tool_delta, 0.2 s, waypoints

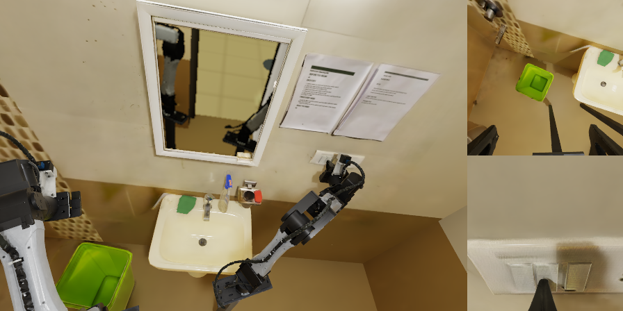R 529 745 651, 1 11 99, 100 3 -2, 0. L -372 659 320, -16 86 48, 96 2 29, 93. Camera 1177, 12 75 65, 99 -16 0

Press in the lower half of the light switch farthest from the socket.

R493487490499500499500
